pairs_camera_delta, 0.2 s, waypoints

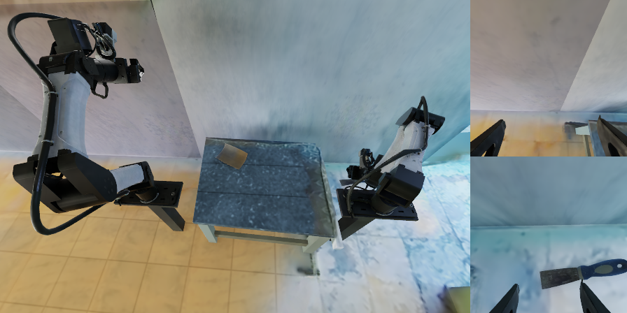R 598 67 1057, 9 -15 98, 99 5 -8, 60. L -338 -265 657, 9 -37 92, 100 2 -8, 92. Camera 1077, -5 -57 -82

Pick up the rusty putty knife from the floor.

R: position x=+6 y=-2 z=+2 rotation rx=-0.7 ry=+1.3 rz=+2.4 grip=-1 | L: position x=+0 y=+0 z=+0
